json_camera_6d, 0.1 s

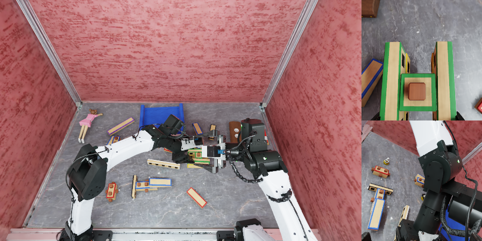R 57 99 657, -93 1 36, 3 -99 12, 88. L 48 152 865, 68 47 56, -3 78 -62, 62. Camera 893, 0 -64 -77
{"right": {"position": [0.057, 0.099, 0.657], "rotation": [-0.357, -0.125, -0.926, 0.032, -0.992, 0.121], "gripper": 0.088}, "left": {"position": [0.048, 0.152, 0.865], "rotation": [0.732, -0.407, -0.546, -0.028, 0.783, -0.621], "gripper": 0.062}}

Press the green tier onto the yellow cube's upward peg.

{"right": {"position": [0.058, 0.099, 0.653], "rotation": [-0.373, -0.137, -0.918, 0.037, -0.990, 0.133], "gripper": 0.090}, "left": {"position": [0.063, 0.162, 0.879], "rotation": [0.752, -0.421, -0.507, -0.001, 0.769, -0.639], "gripper": 0.022}}
